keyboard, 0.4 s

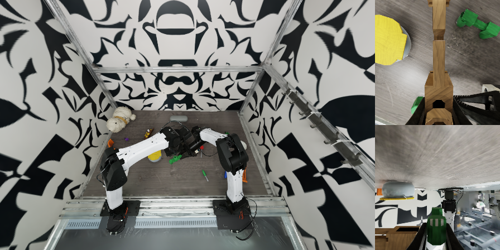R -39 716 317, -76 50 -42, 48 0 -88, 22. L -86 672 334, -12 97 23, 88 0 48, 26. Camera 801, 0 78 63, 100 -1 0

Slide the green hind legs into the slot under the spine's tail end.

R> a1 r6 w9 l1 x22 L> a1 r1 x26
